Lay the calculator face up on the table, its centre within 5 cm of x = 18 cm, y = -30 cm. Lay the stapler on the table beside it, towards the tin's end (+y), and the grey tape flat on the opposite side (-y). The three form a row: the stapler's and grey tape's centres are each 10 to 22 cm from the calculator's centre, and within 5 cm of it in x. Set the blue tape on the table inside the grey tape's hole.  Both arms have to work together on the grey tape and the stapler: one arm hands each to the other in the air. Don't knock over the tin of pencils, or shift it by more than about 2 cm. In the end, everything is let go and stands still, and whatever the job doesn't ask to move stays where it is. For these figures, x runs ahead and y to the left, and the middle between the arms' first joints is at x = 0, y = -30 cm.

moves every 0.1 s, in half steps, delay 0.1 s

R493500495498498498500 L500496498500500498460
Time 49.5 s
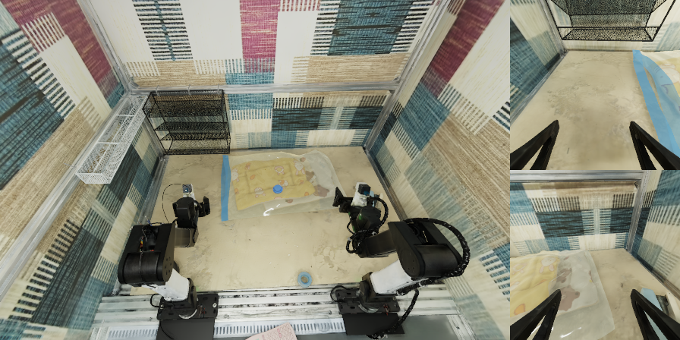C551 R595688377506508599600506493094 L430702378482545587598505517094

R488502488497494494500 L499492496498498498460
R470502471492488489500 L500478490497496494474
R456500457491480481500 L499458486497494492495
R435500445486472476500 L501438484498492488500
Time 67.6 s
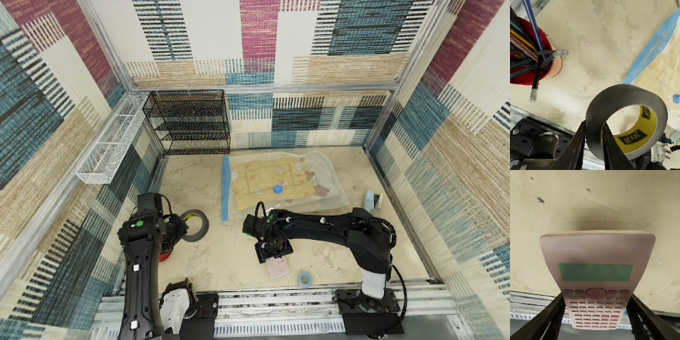C551 R515712318502600498596499528076 L435678329508593537571469563021

R487504529503528506500 L531514547506498501500
R489508526503526506500 L529512550509496503500
R487512521503524506500 L538512554508498501500
R489518520503526504500 L551518558506502501500
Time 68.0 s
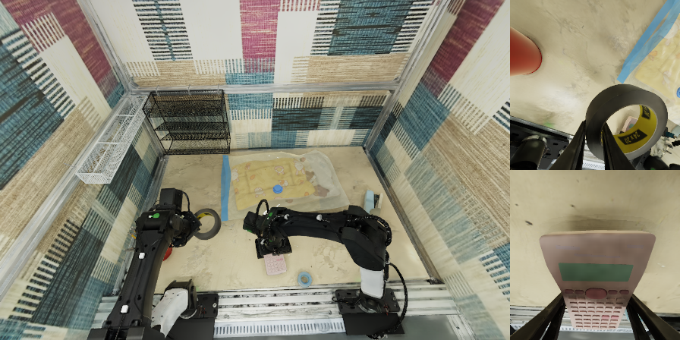C551 R514714321501600498599499515076 L444684334513594532574469560021

R495518517502522502500 L540514552508500499500
R499516514502516502500 L529508550510498500500
R500512510502512502500 L525502546510498500500
R498510511502510502500 L524502544510498500500
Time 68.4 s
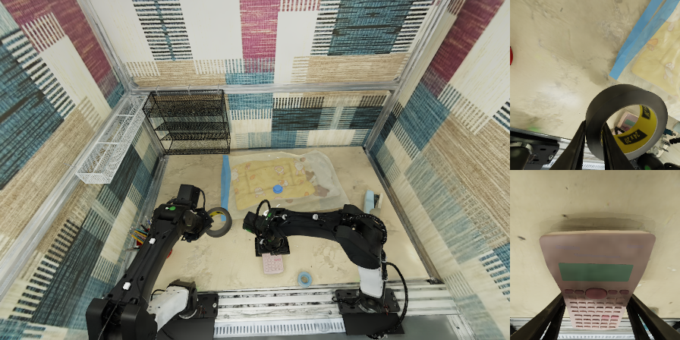C551 R514718322500600498600500506076 L452688338516594528576470557021

R498510511502508502500 L522500541510500500500
R498508511502506502500 L517496540512498500500
R499506508 L513494536510498500500
R499502508 L508492531511498502500
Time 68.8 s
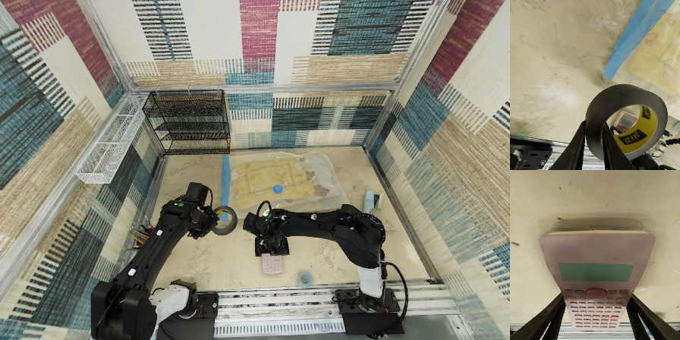C551 R513720323500600499600500504076 L457691341518595527577469556021

R499502508 L505490530511498502500
R501504508 L507488529513500502500
R501504506 L510488531513500502500
R503504506 L510490531510500500500
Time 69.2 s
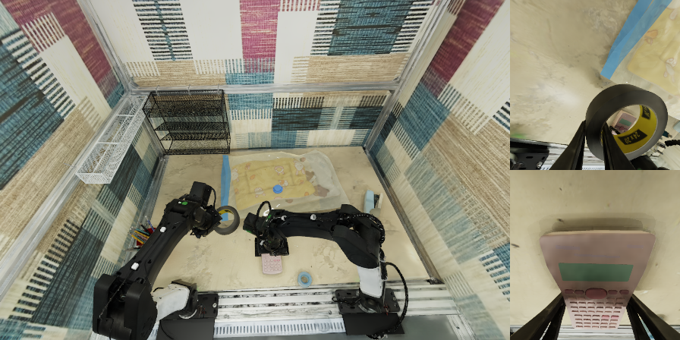C551 R513720323499600499600501504076 L459692342519595526577469556021

R501502506 L505488530510498500500
R501500508 L501486526511498502500
R501500506 L499482527513498502500
R503500506 L498480525513498502500
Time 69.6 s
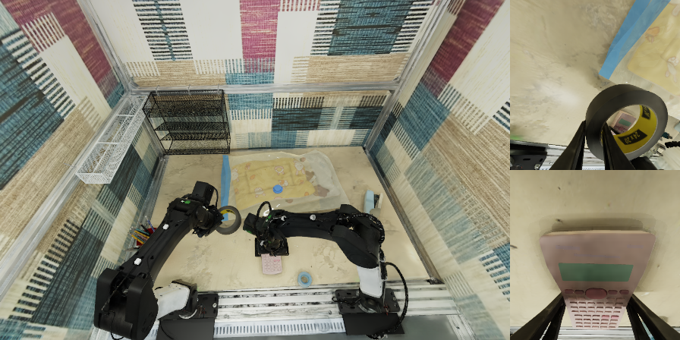C551 R513721323499600499600501503076 L460693343519595525577470556021

R503500506 L498480525513498502500
R503500506 L498480525513498502500
R503500506 L498480525513498502500
R503500506 L498480525513498502500
R503500506 L496480525513498502500
R503500506 L498480523513498502500
R503500506 L496482523511498502500
R503500504 L496482521511498502500
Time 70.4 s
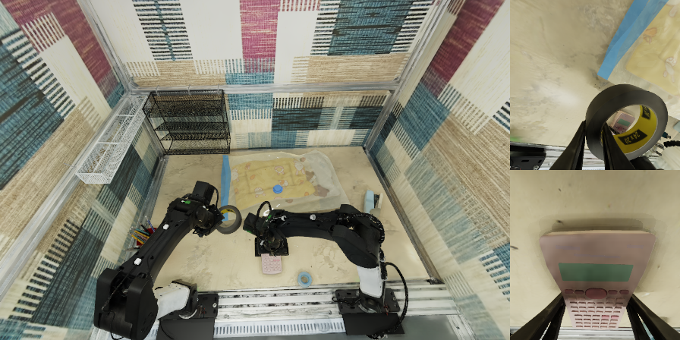C551 R513721323499600499600501503076 L460693343519595526577469555021

R503500504 L495482519511498502500
R503500504 L495482519511498502500
R503500504 L495482519511498502500
R503500504 L495482519511498502500
L495482519511498502500
L497482519509498503500
L497484515508498501500
L498488511
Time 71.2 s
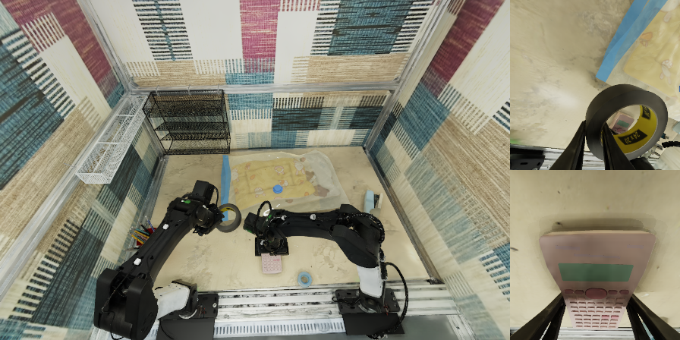C551 R513721323499600499600502503076 L460692345518594528577468555021

L499494504
L498496502
L498496502
L498496502
L498496502
R502498500500500498518 L498496502
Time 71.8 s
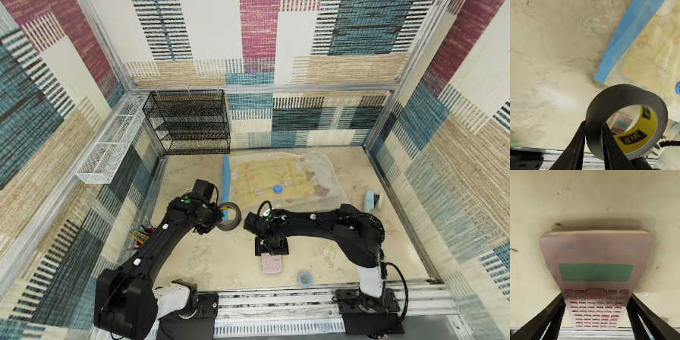C551 R513721323498600499600502503076 L460691346519594530577468554021

R502496500500500498518 L498496502
R500484500500500498513 L500496500
R494468501 L500496500
R492444503501496504500 L500496500
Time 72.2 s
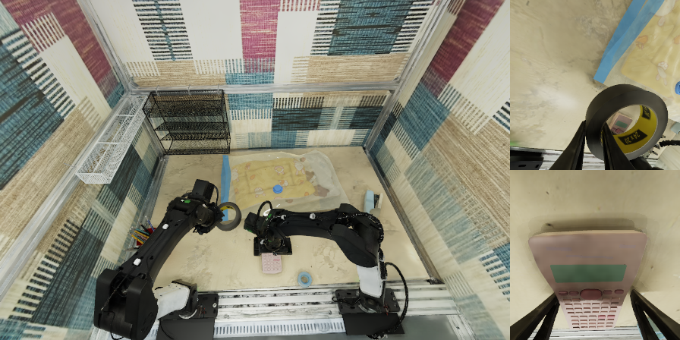C551 R514721324501600499600499502093 L460691346518594530577468554021

R495426507501494508500 L498496500
R505412517500486512500 L498496500
R511400528501476518500 L498496500
R516398542500464524500 L510498498
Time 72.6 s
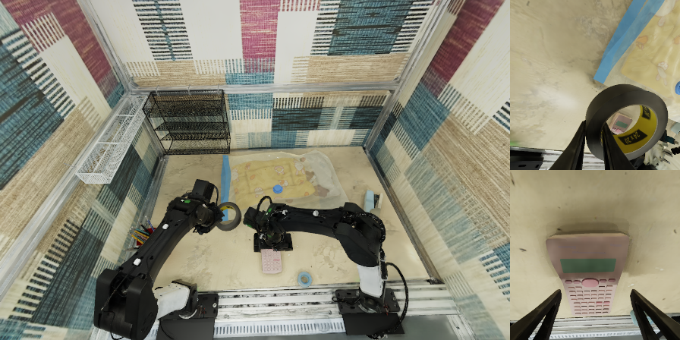C551 R515714326502600498600498503093 L460691346518594530577468555021

R519404547497454529500 L518500497500500502500
R519416547496446531500 L545506492497500505500
R518420545496440533500 L567512486495500507500
R511426537496440533500 L579516486492496510500
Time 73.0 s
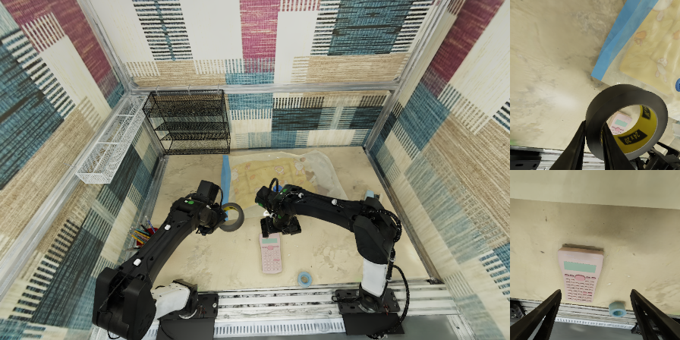C551 R522704337495600497598506517093 L464691344518594529579469553021

R501426530498444533500 L579520488492492512500
R496428525500448533500 L571520489492488514500
R492432522500450533500 L569520488494488513500
R492438522500452533500 L569522488492488514500
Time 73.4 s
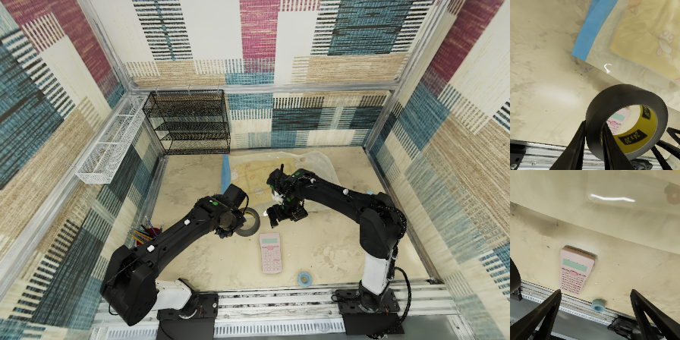C551 R526697345486599493592516536093 L479694341514596525582474551021

R490442522499454531500 L567522486492488514500
R485456519497458527500 L560524485492488514500
R479470510496462523500 L548524483492488514500
R478482502496466521500 L534524486494490513500
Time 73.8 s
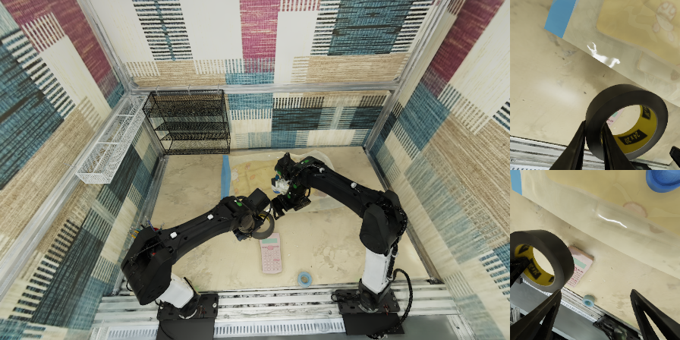C551 R528691351478597490583524550093 L493696339511597523582478553021

R479484498495470519500 L524522487494492513500
R479482498497478519500 L508518490494492513500
R477484498499482518500 L504518491496494513500
R477488496499486518500 L503518491496496513500
